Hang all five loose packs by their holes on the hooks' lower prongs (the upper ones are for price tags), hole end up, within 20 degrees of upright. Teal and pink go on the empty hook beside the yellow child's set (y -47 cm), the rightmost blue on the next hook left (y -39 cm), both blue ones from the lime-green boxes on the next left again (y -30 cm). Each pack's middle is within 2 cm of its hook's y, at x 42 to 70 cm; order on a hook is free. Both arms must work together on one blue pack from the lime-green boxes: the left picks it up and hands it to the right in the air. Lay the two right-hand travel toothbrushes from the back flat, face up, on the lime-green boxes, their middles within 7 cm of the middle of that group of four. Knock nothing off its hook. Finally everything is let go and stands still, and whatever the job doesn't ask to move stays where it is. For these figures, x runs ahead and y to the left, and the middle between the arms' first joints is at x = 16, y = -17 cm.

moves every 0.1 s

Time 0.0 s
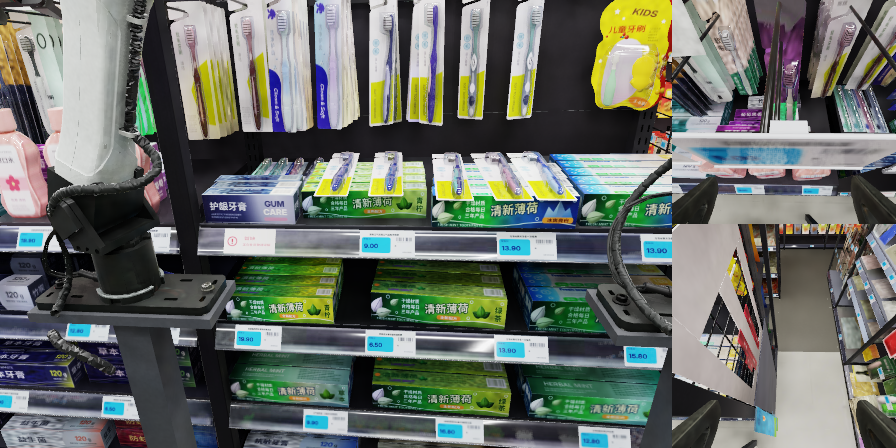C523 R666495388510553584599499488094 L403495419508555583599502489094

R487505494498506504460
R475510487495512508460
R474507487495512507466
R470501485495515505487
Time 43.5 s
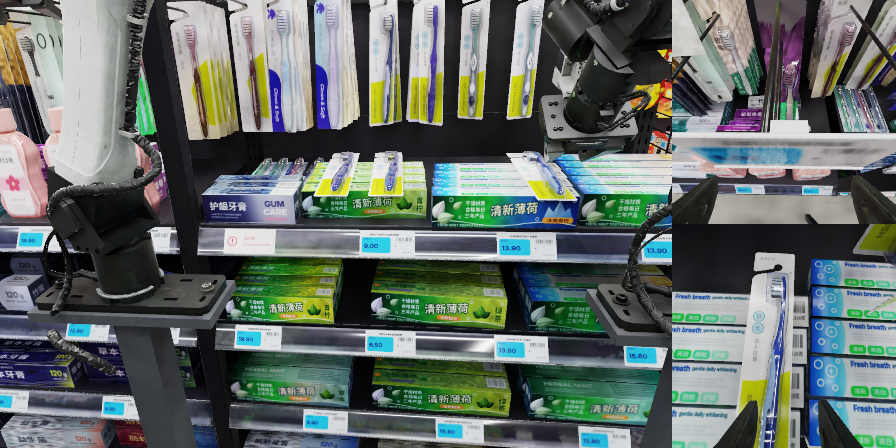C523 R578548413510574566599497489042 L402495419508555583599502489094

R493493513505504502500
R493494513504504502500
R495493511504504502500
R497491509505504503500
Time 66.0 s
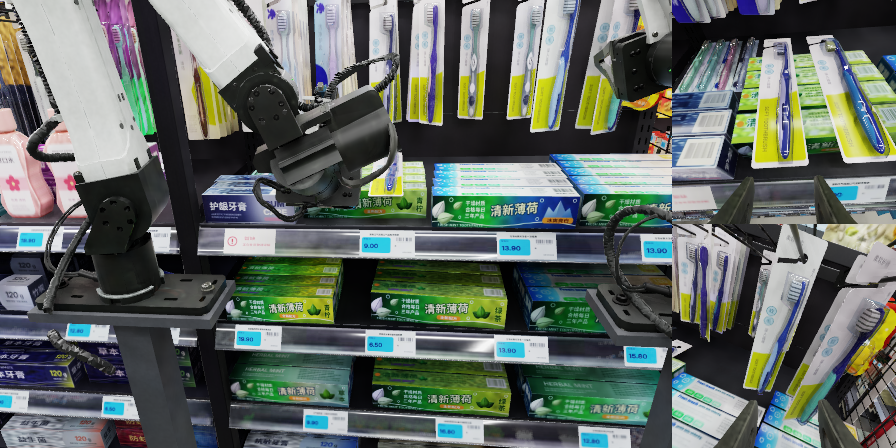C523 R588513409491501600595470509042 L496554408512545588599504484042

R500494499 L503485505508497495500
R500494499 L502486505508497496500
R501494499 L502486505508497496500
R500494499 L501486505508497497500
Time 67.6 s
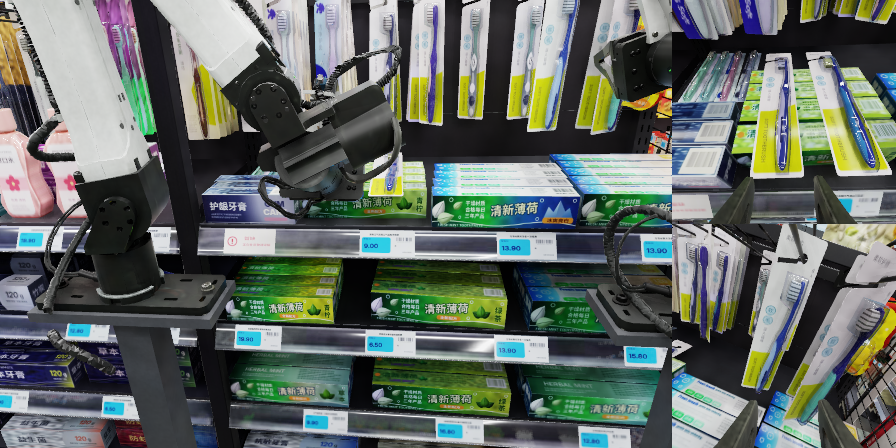C523 R588513409491501600595470509042 L497551409511540591599502487042

R501494499 L499497501
R501494499 L499498501
R500494499 L499498501
R500494499 L499498501
R500494499 L499498501
R500494499 L499498501
R500494499 L499498501
R501494499 L499498501
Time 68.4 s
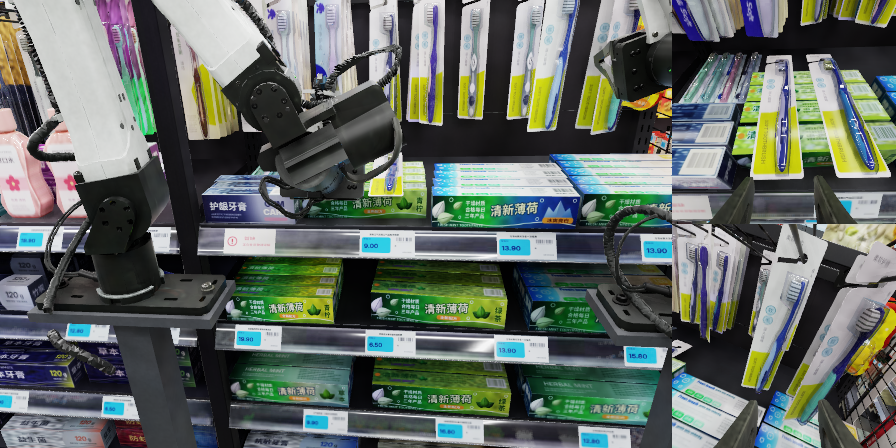C523 R588513409491501600595470509042 L497551409511539591599502487042

R501494499
R500494499
R500494499
R500494499
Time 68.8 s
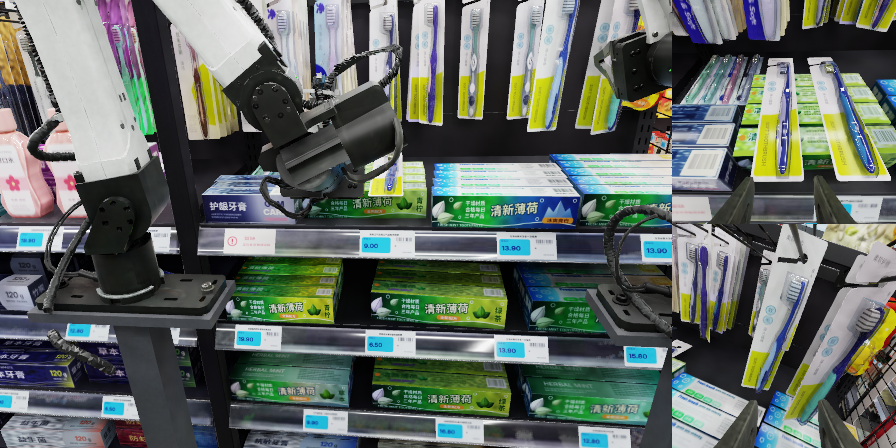C523 R588513409491501600595470509042 L497550409511538592599501488042

R500494499
R501494499
R501494499 L500505506502500500500
R500494499 L501509513503500500500
R500494499 L501513519505499500500
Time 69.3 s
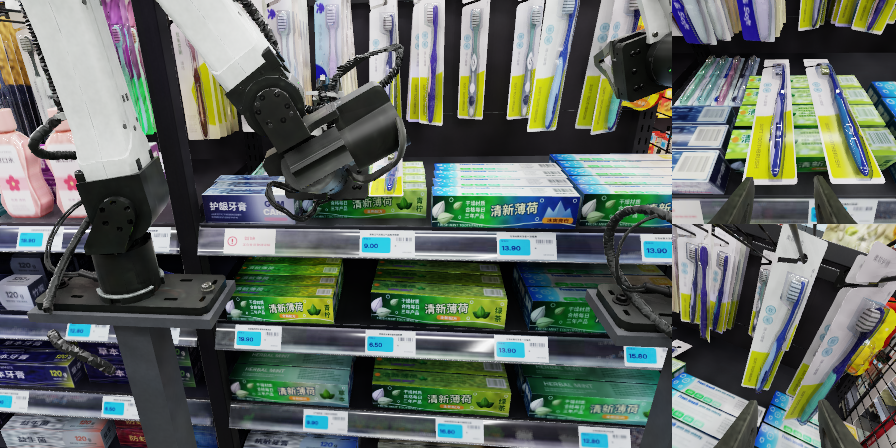C523 R588513409491501600595470509042 L499551410511536592599500488042

R501494499 L498516522506499501500
R500494499 L499515520505500500500
R500494499 L500511518504501499500
R500494499 L501508514503501498500
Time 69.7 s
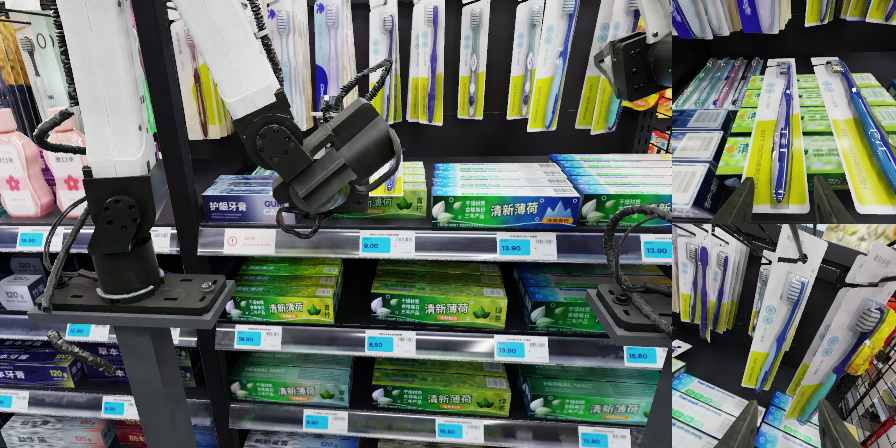C523 R588513409491501600595470509042 L498556416509532594599503490042

R501494499 L501507511
R501494499 L500506506
R500494499 L498505504
R500494499 L496505502499502500492
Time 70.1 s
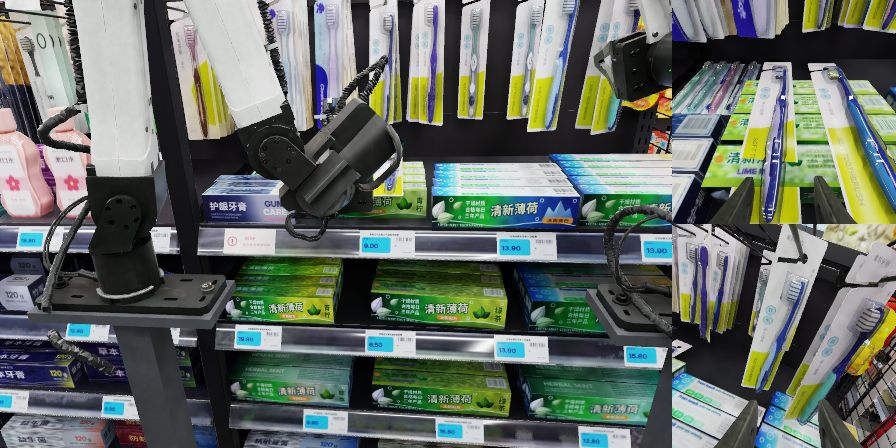C523 R588513409491501600595470509042 L500556418510530595599500490041

R500494499 L494506502498502501492
R501494499 L493507502498501502484
R500494499 L493507502498501502484
R500494499 L494507501498502502484
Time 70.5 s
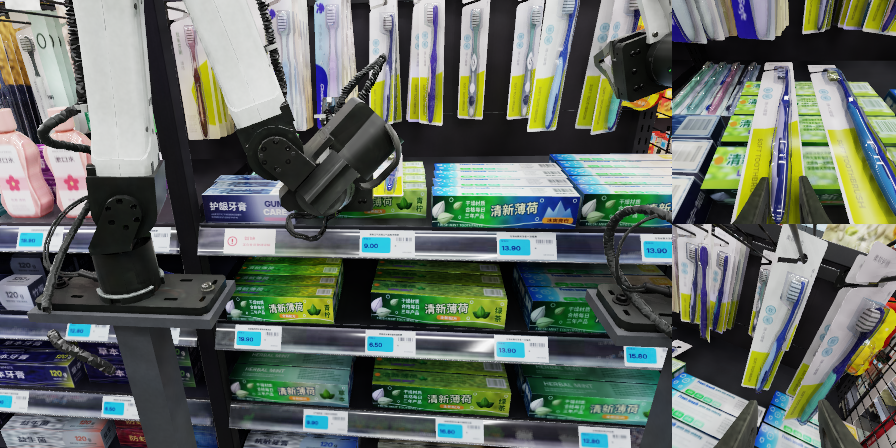C523 R588513409491501600595470509042 L500556418510530595599500490021

R501494499 L494507501498502502486
R501494499 L494507501498502502487
R500494499 L494507501498501502492
R500494499 L494507501497501501492
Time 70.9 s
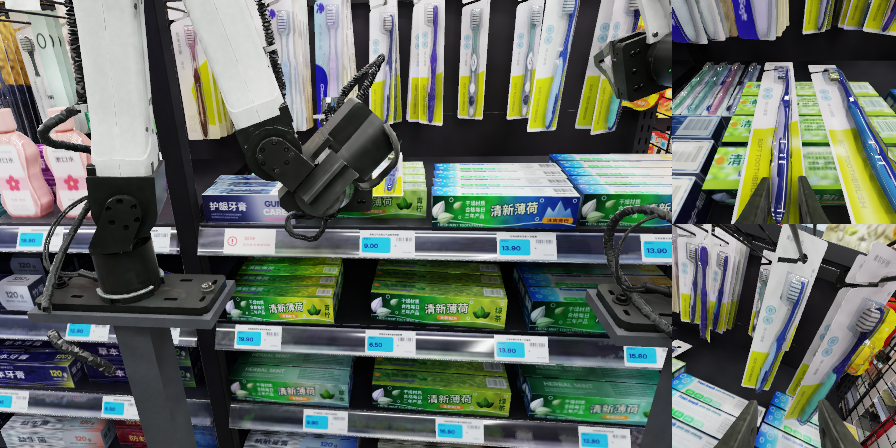C523 R588513409491501600595470509042 L500556418510529595599500490020

R490505496496497499514 L495499498499501501492
R479516494491493499514 L495491495501502501490
R478518493490493499508 L495489495
R481519492487494499500 L492482484
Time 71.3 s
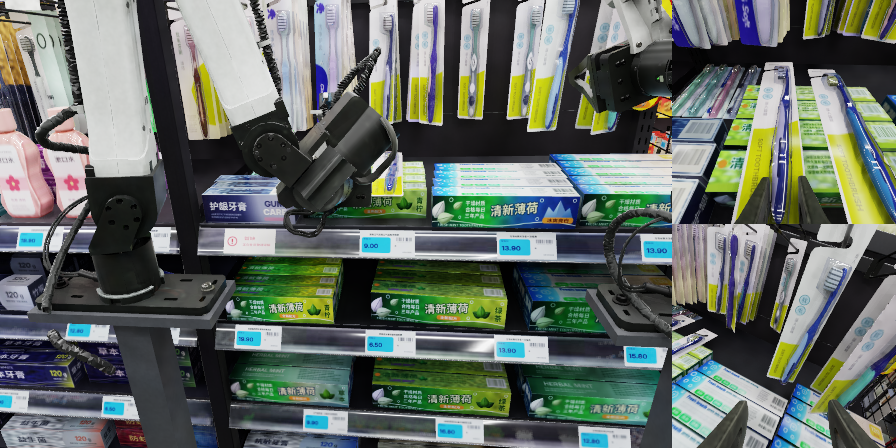C523 R580518408481510598593471521056 L500554418511529595599499489020

R484518492484496499500 L491479472501502503490
R488513494487498500500 L491482473501502503490
R488516495484499501500 L503482478501506502490
R490519495482500501500 L513485480501510502490
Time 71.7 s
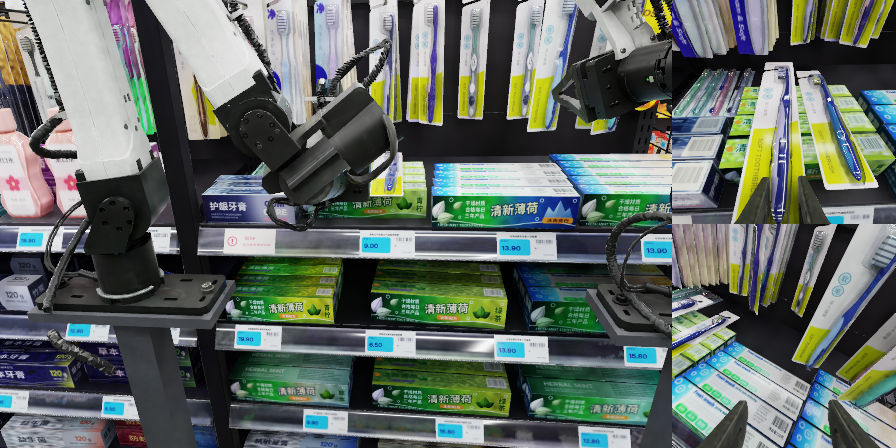C523 R574523406475525593592475531056 L501550409517529594598500482020

R490513495484500501500 L517486482501511501490
R490512495484501501500 L524483478502514500490
R490512495483502502500 L529481475503516499490
R491510496485502502500 L530481475502516497490
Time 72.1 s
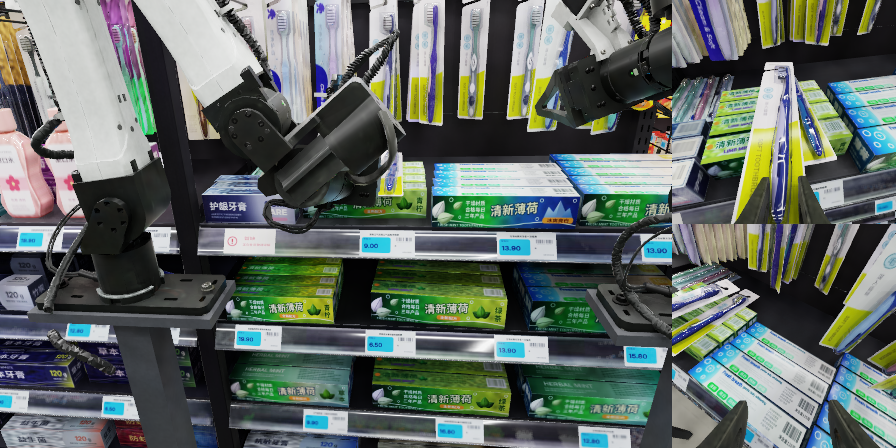C523 R569527404471542586590482539056 L506547402529528592595504469020

R490509496483504502500 L527488470504515495490
R489508495483505502500 L524495465505514494490
R489505496485504502500 L518500467506512495490
R488506497483508502500 L507502481505506497490
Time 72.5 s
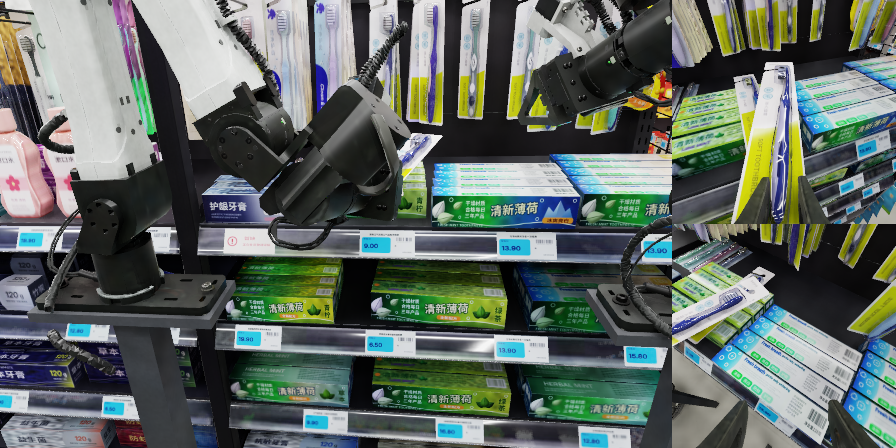C523 R563530402471557577590490542056 L514547392544523587589503454020

R485505497481510502500 L500498495503501497490
R478503497479512503500 L498495500502499497490
R479503498479516503500 L498497501
R479502499480520502500 L497498500
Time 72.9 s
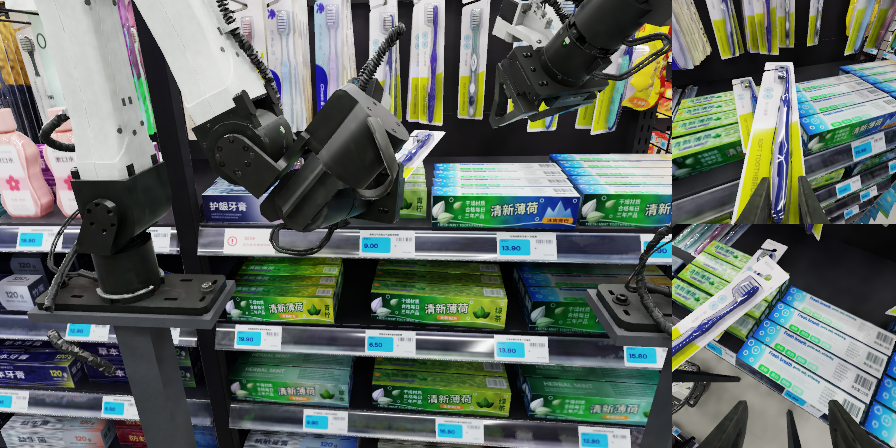C523 R554531402475572564593500537056 L515546391544521587589501454020

R479501500481523501500 L497499500
R479501501484525500500 L497499500
R480503502485527499500 L497499500
R481502502489529499500 L497500500
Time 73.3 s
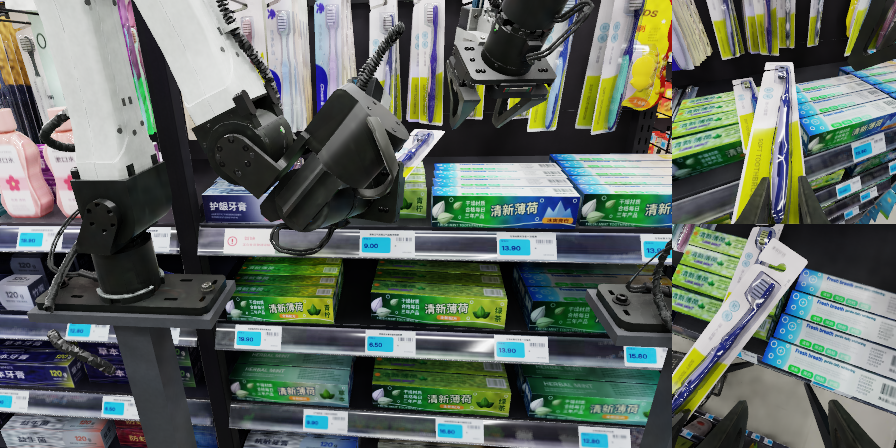C523 R542532403486584553598506517056 L515546391544521587589501455020

R481502503490530497500 L497500500
R482504503493531496500 L498500500
R484504504495531494500 L497500500
R496503501497524494500 L497500500
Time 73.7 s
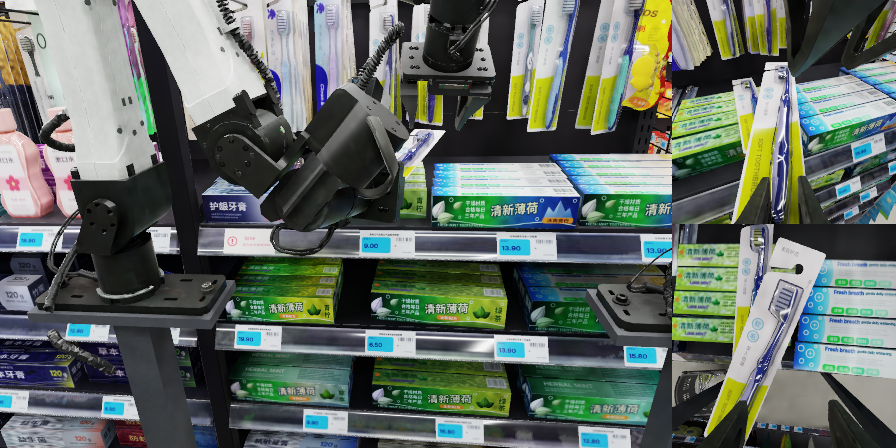C523 R530533405499588548599507491056 L515546391544520587589501455020

R500503501499522493500 L497500500
R502502500500520492500 L497500500
R497502502500519492500 L497500500
R502504500500514492500 L498500500
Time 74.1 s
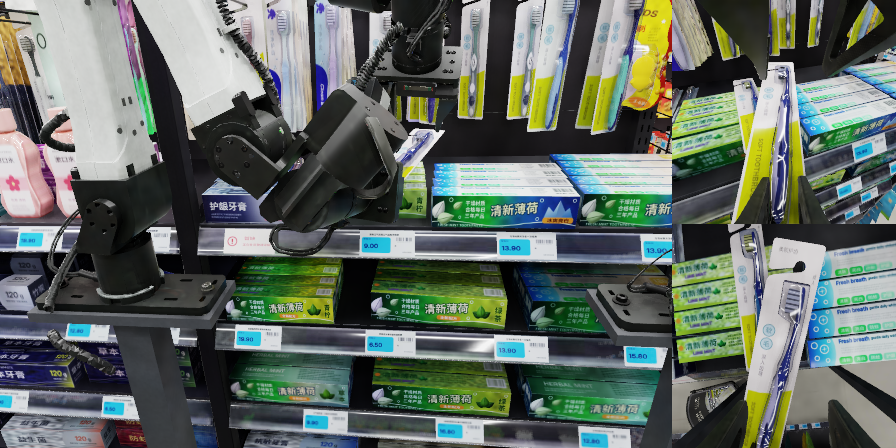C523 R525534407507589546596506473056 L514546391544520587589502455020

R507503499500513492500
R509501498501511491500
R505501499501510491500
R506503499501509491500
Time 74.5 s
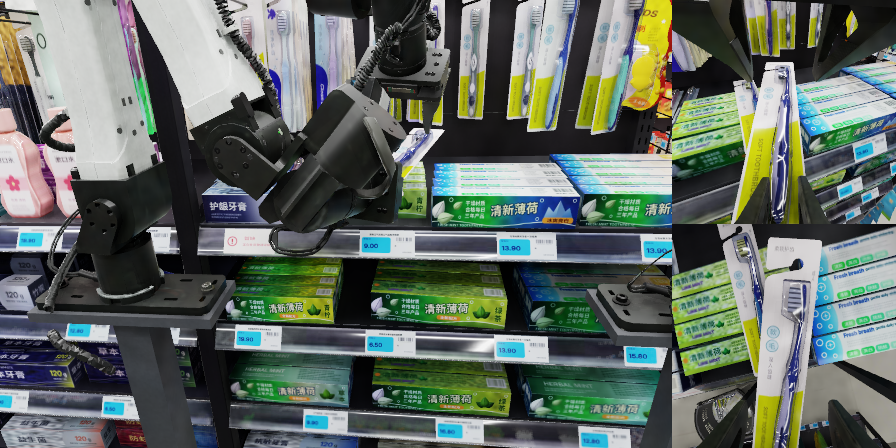C523 R522534408512588545593506463056 L514546391544520587589502455020

R507503499501508491500
R507502499501508491500
R507502499501507490500
R509502498500505490500
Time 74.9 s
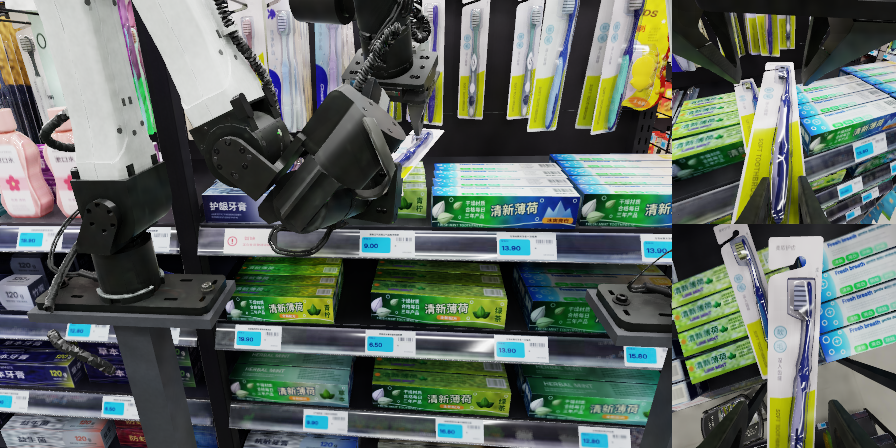C523 R519535408516588545590506456056 L514546391544520587589502454020

R513502497500503490500
R515501497500502491500
R515500497500501491500
R514500497500500491500
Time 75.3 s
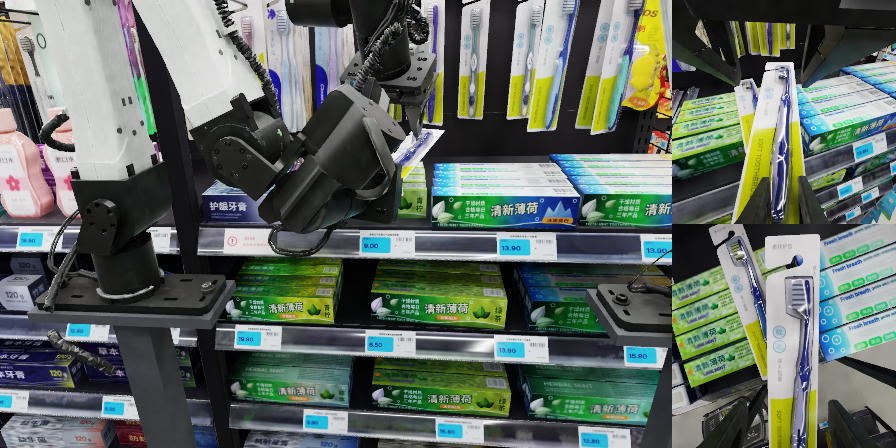C523 R519535408517588544589506454056 L514546391544520587589502454020

R514500497500500491500
R514500497500500491500
R514500497500500491500
R514500497500499491500
R513500497500499491500
R512501498500499492500
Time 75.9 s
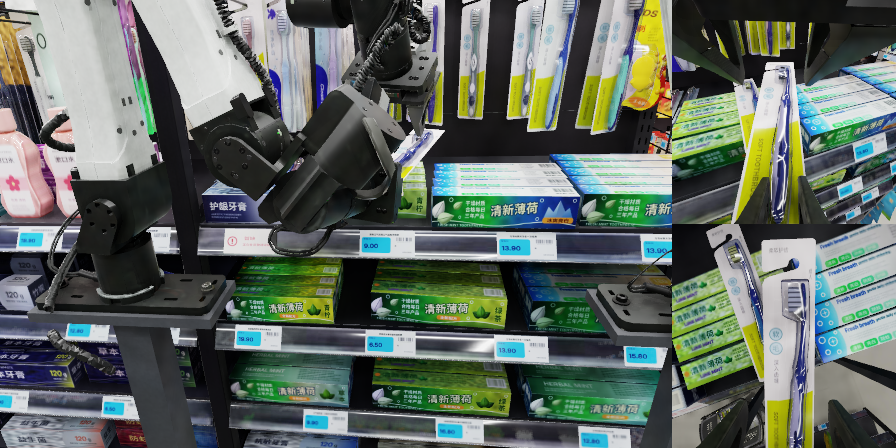C523 R520535408519587545589504454056 L514546391544520587589502454020

R511501497499499492500
R510501497499499493500
R510501497499499493500
R509501498499499493500
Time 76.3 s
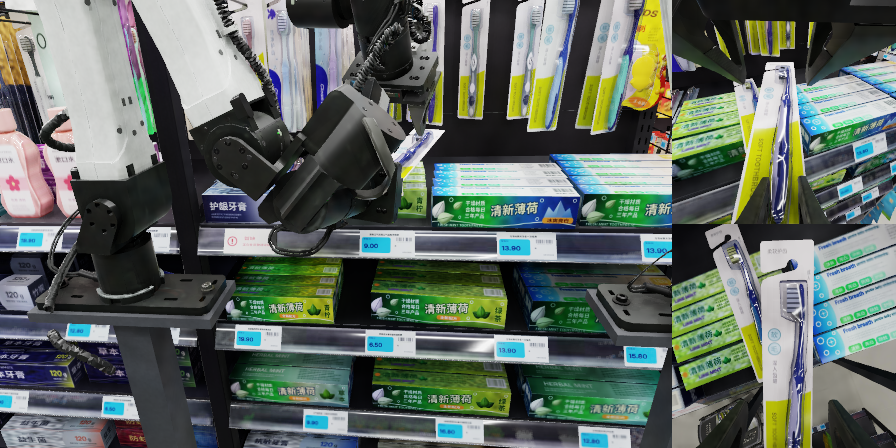C523 R521535408519587545589504454056 L514546391544520587589502454020

R509501498499499493500
R509501498499499493500
R509501498499499493500
R509501498500499493500
R507501498500499494500
R506501498500499495500
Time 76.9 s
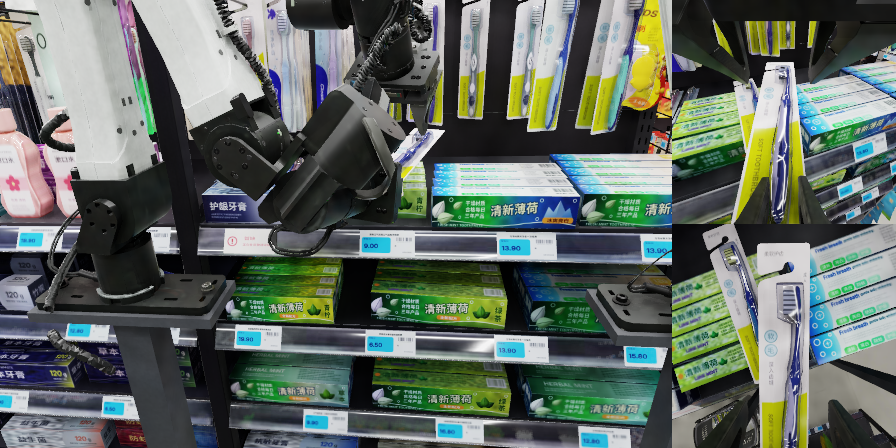C523 R521535408521587545589502454056 L514546391544520587589502454020

R506501498499500496500
R506502498499500496500
R506502498499500496500
R506501499499500496500
R506501498499500496500
R506501499499500496500
R506502499499500496500
R505502499499500496500
R505502499499500496500
R507508501499499498500
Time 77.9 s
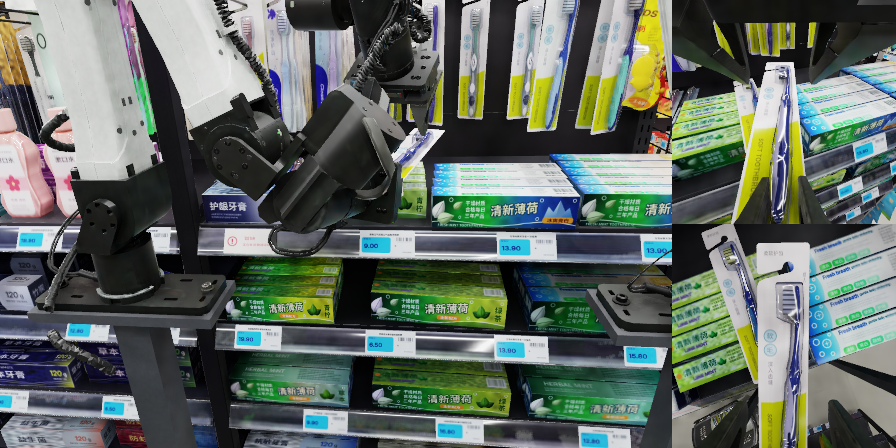C523 R521535408522587545589501454056 L514546391544520587589502454020

R508512503498499499500
R509516505497499500500
R508515505497499501500
R506512505497499502500
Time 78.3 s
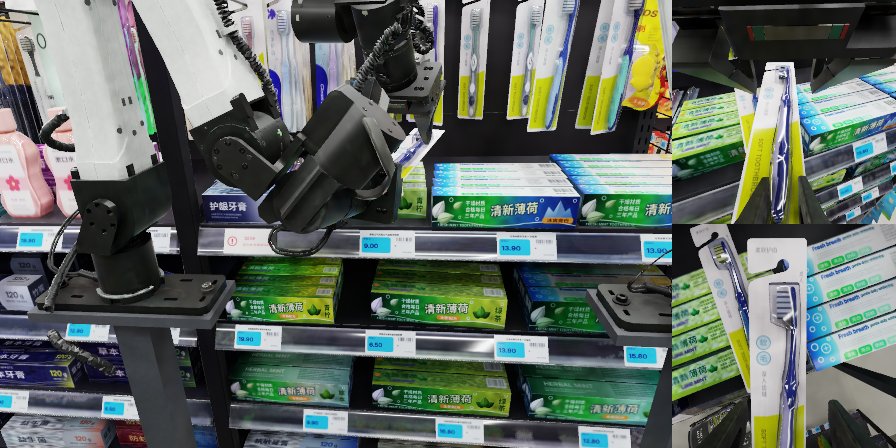C523 R523538409523587544589500453056 L514546391544520587589502454020

R504511503498498502500
R502511501498498502500
R503511501498498502500
R503510501498498502500
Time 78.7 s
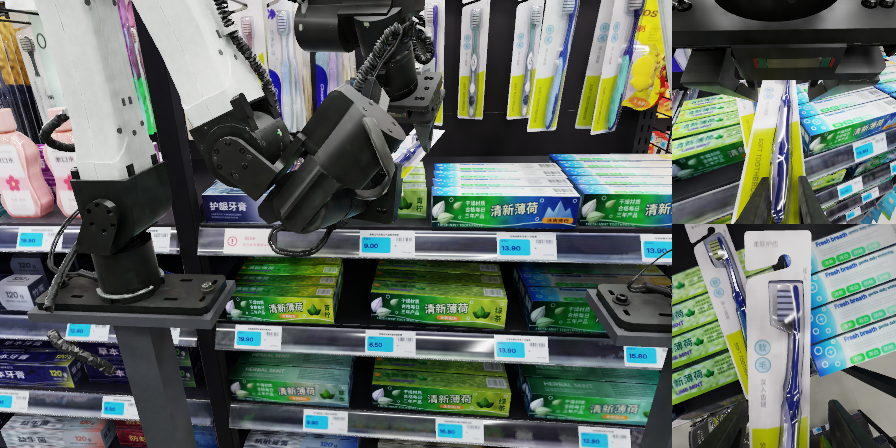C523 R523541410522587544589501454056 L514546391544520587589502454020

R504508500498498501500
R503505499498498501500
R503503499
R504503499
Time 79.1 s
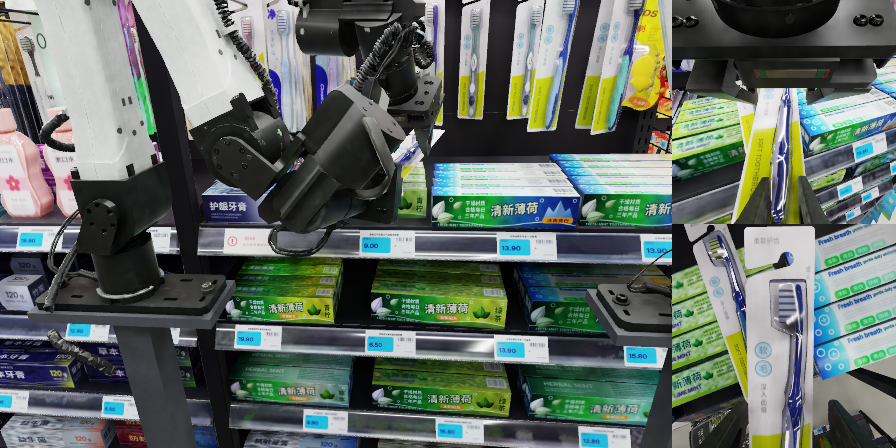C523 R523542411521587544589501454056 L514546391544520587589502454020

R504502498
R504502498
R504503498
R505503498
R505503498
R505503498
R505502498
R505502498
R504501498
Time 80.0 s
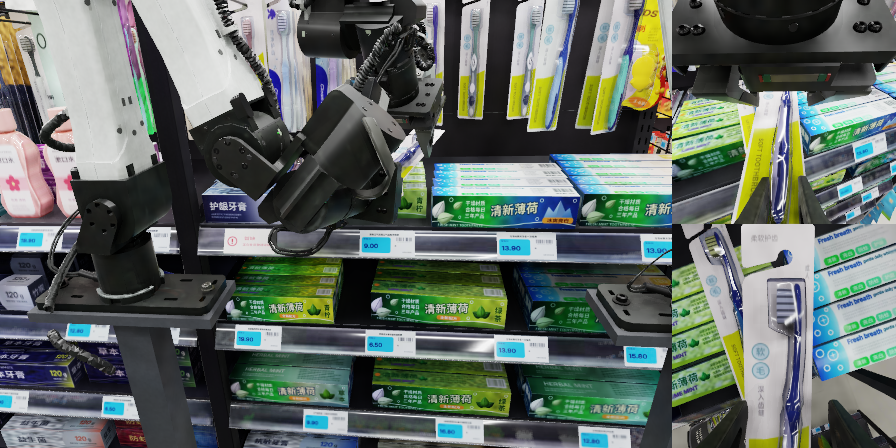C523 R524543411522587543589501454056 L514546391544520587589502454020

R502500498
R502500498
R502499498
R502499498
R502499498
R502499498
R502499498
R502499499
R502498499
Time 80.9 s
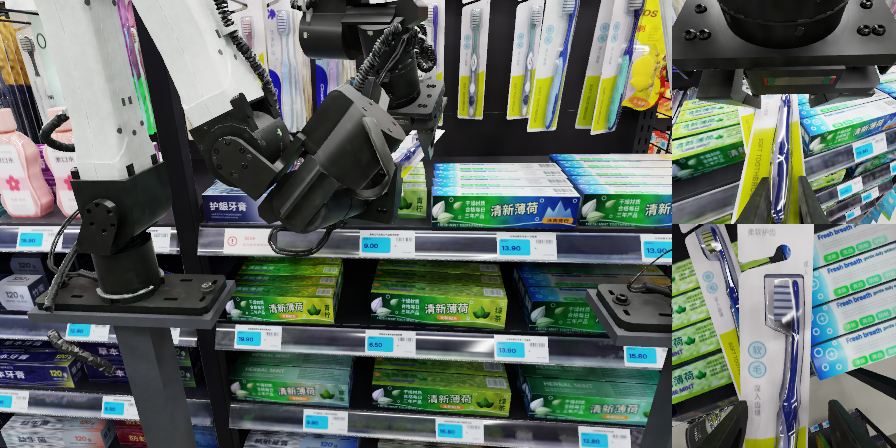C523 R524543410521588542589500455056 L514546391544520587589502454020

R501498500
hold
hold
hold
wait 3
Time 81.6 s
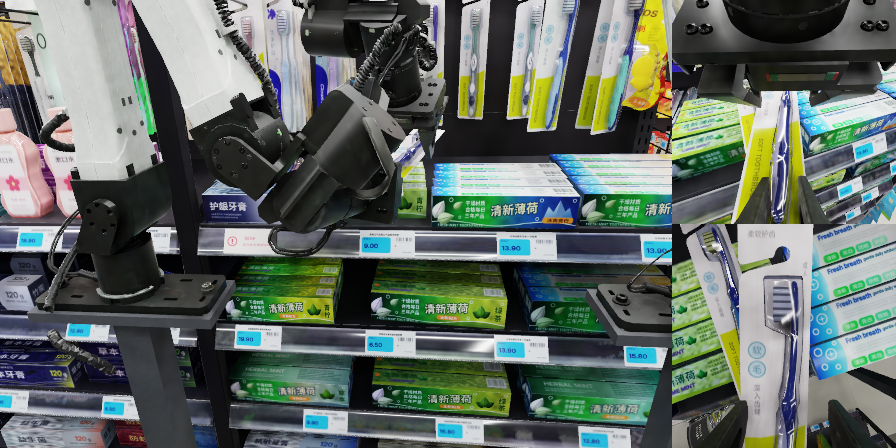C523 R524543410521588542589501455056 L514546391544520587589502454020

hold
hold
R500500500500500500492
R500500500500500500492
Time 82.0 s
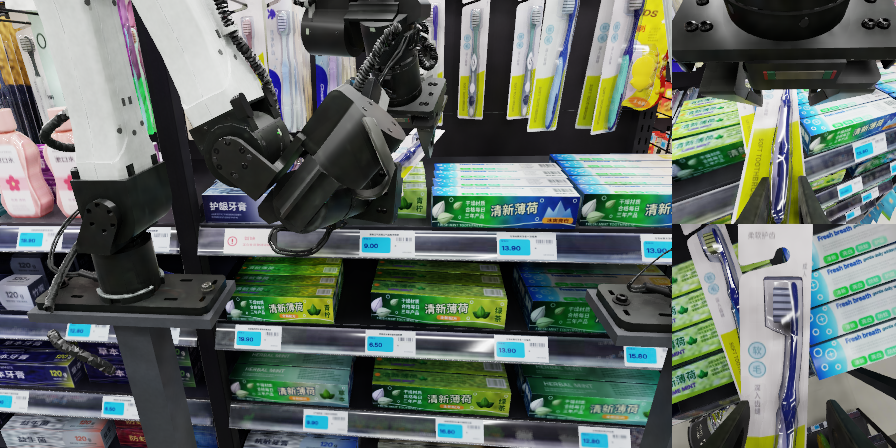C523 R524543410521588543589501455051 L514546391544520587589502454020

R500500500500500500484
R500500500500500500484
R500500500500500500484
R500500500500500500484
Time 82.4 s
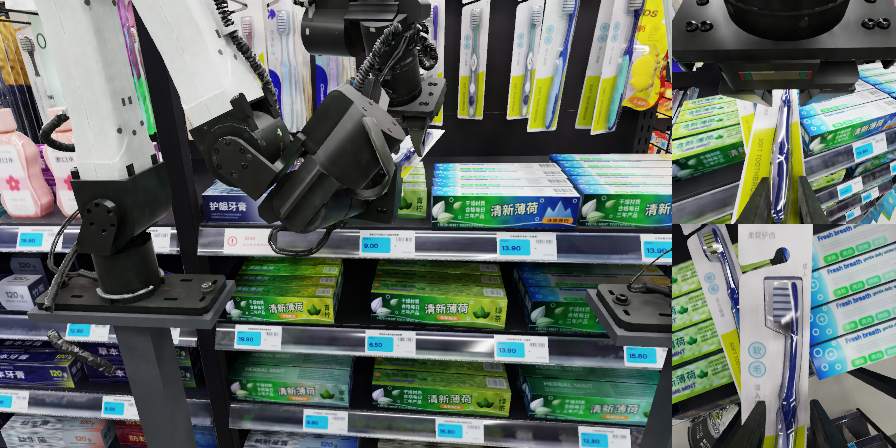C523 R524543410520588543589501455027 L514546391544520587589502454020

R500500500500500500484
R500500500500500500485
R501500499500500499487
R501500499500500499487
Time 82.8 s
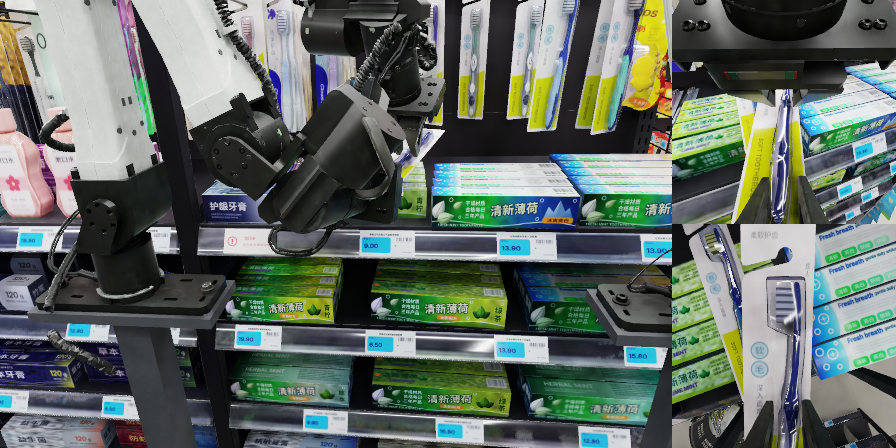C523 R524543410520588543589501455020 L514546391544520587589502454020

R501500499500500499492
R501500499500500499492
R501500499500500499492
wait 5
R502500500
R502500500
R502500500
hold
hold
hold
hold
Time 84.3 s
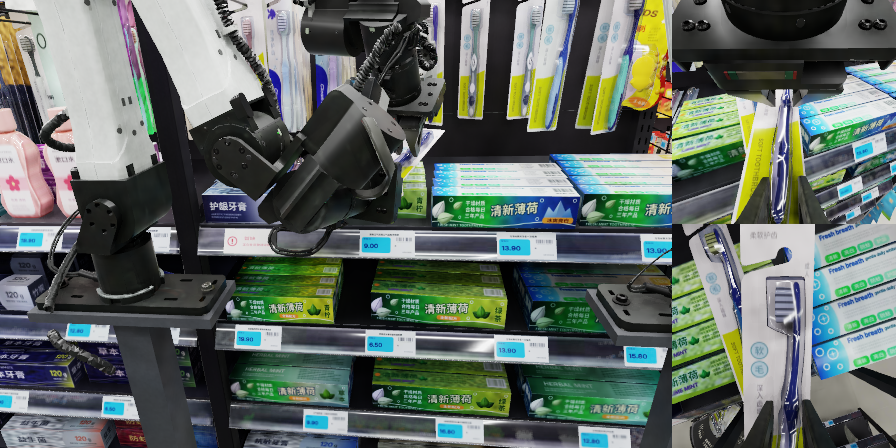C523 R524543410520588543589502455020 L514546391544520587589502454020

L500500500500500500523
L500500500500500500523
L500500500500500500516
hold
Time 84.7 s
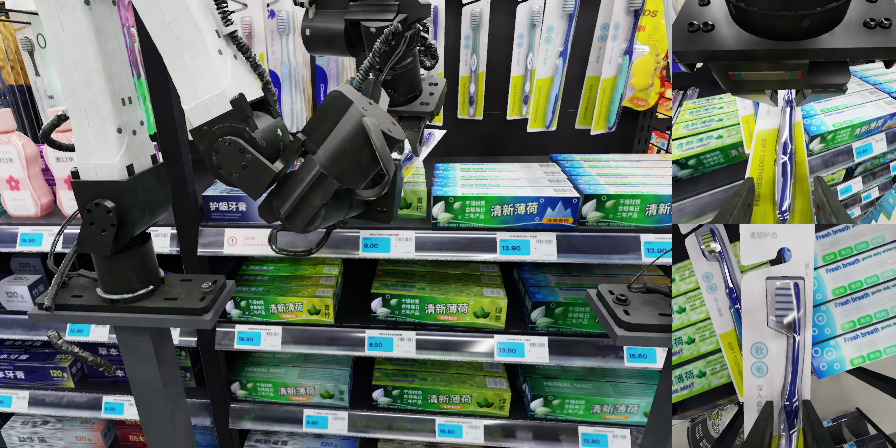C523 R524543410521588542589500455020 L514546391544520587589502454042

hold
hold
L496495493
L492491486
L487489475500504500500
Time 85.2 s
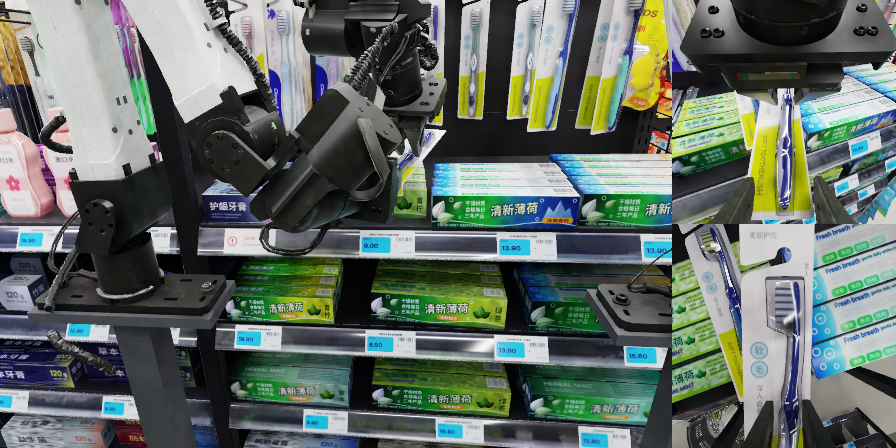C523 R524543410521588542589500455020 L513545388547520586588500452042

L484489469500507501500
R508497498504495497490 L486494479501505502500
R516494494508490493490 L490497492502501503500
R523490490512485491490 L494500501502498503500
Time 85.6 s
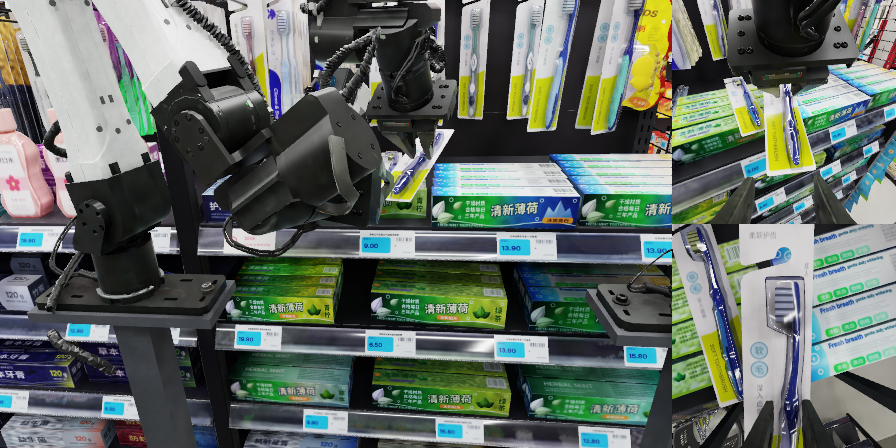C523 R530544408525586545591495459020 L510543381553520582584499446042

R519484489515481492490 L497498502502498502500
R517482490516479493490 L499497501502498501500
R516482491516479494490 L501496501
R515482491516479494490 L501496501
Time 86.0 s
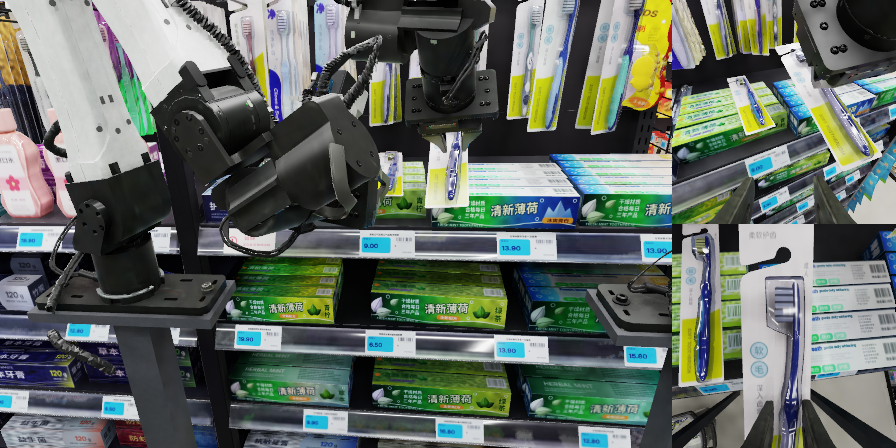C523 R539539402521577560597490479020 L509543381552521583585500447042

R514481490517479494490 L501496501
R513481490517479495490 L501496500
R514481490517479495490 L501496500
R514481491518479495490 L502496500
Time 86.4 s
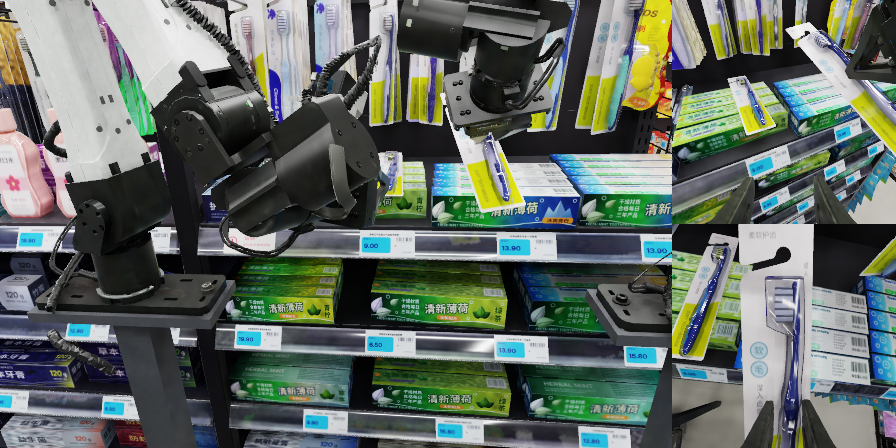C523 R547535397512567574599484499020 L509543382552520583585500447042

R513480491518479496490 L502496500
R512480491519480496490 L502496500
R512479491520481496490 L502496500
R511479492521483497490 L502496500
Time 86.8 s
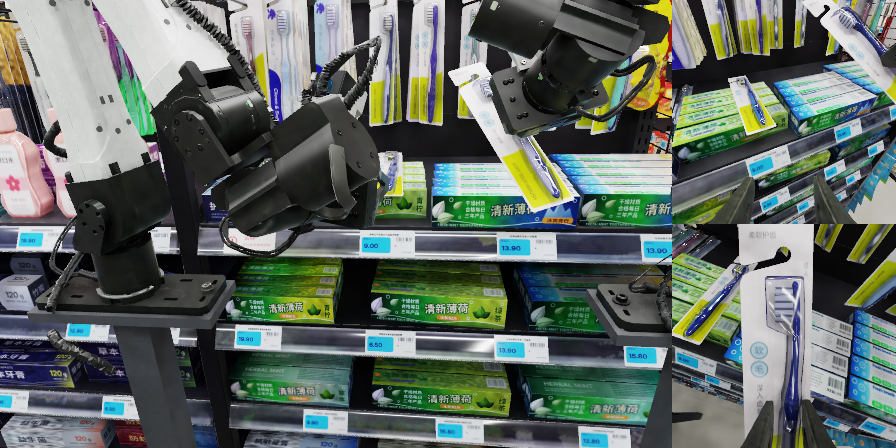C523 R554531392496553585596478518020 L509543382552520583585500447042

R512479493522484498490 L502496500
R512477494523486500490 L502496500
R513475494524487501490 L502497500
R512472495523490503490 L501498500
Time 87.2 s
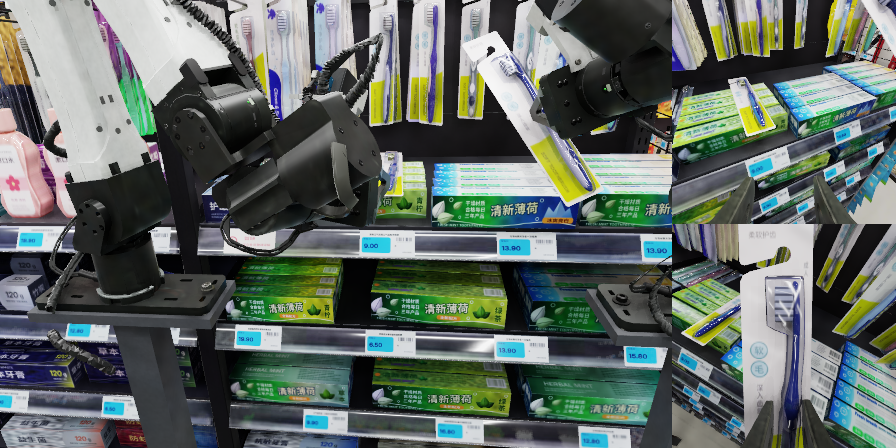C523 R560525389480534592592473530020 L509543381552520583585499447042

R512471496522493505490 L501498500
R508476498517496504490 L501498500
R507478499513499506490 L501498500
R505480500509501507490 L501498500
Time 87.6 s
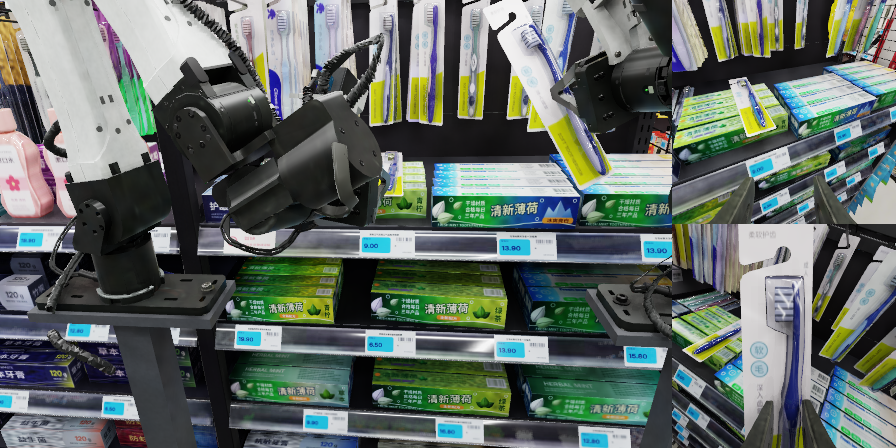C523 R564519388473517595590471531020 L509542381551520583585500448042

R503481499507501508490
R502484499505500509490
R502485499504500509490
R502486499504500509490
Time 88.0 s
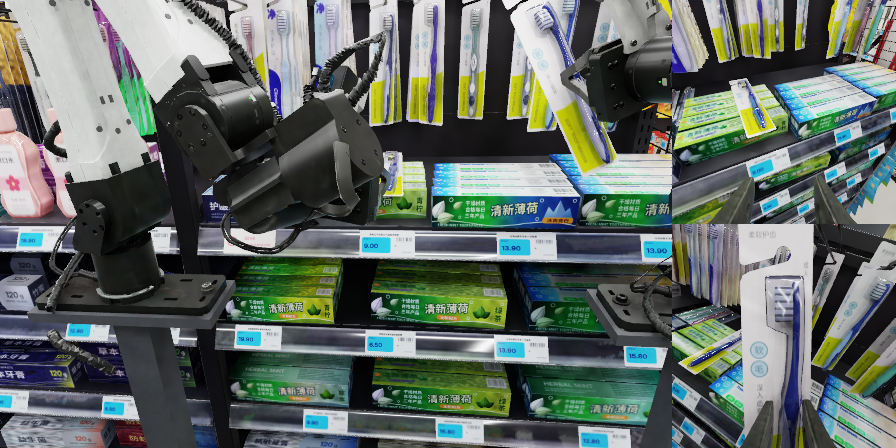C523 R566516388473510596592472529020 L509542381551520584585500448042

R501487498503500509490
R500488498503499508490
R499491499502499508490
R498493499500500507490
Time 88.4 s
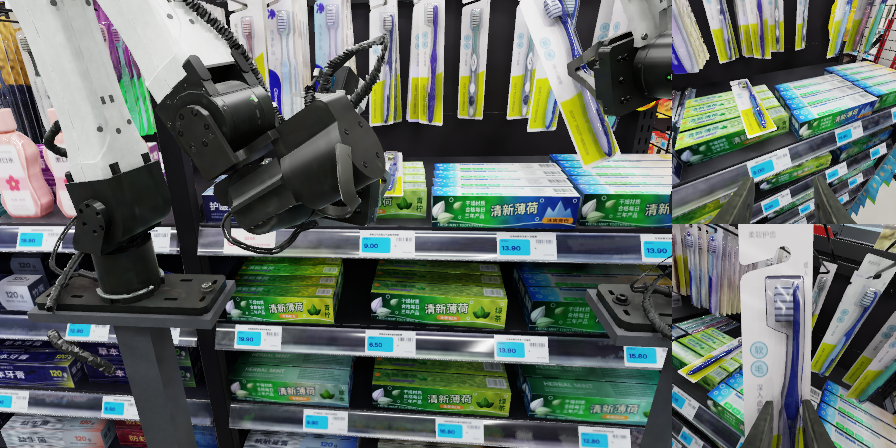C523 R567514388473506596593474528020 L509542382551520584585501448042

R496494499500500506490
R495494499499499505490
R495494499499499506490
R495494499499499506490
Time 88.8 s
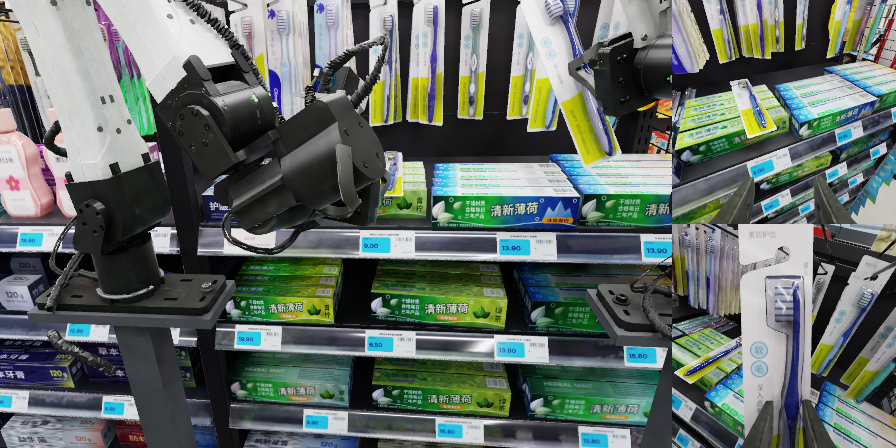C523 R567514388473505596593473527020 L509542382551520584585501448042

R495495499498498506490
R495495499498498506490
R495495499498498506490
R494495498498498506490
R494495498498498506490
R495495499498498506490
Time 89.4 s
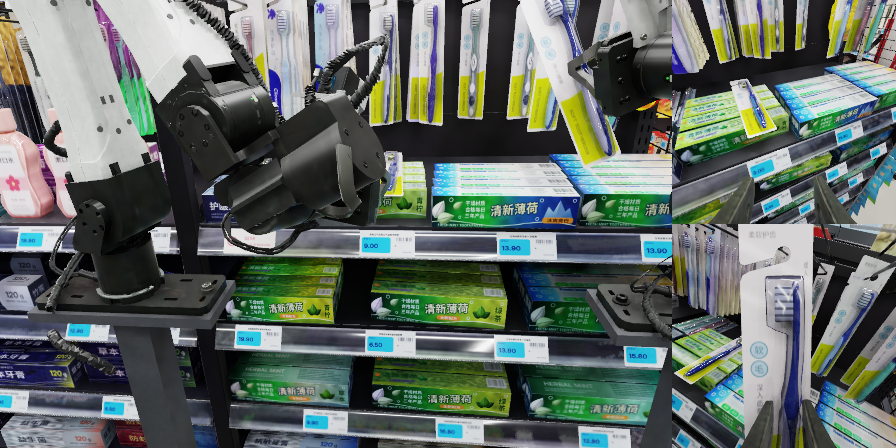C523 R567514388474505596593474527020 L509542382551520584585501448042

R495495499498498506490
R496495499498498506490
R495495498498498507490
R494491497499497508490
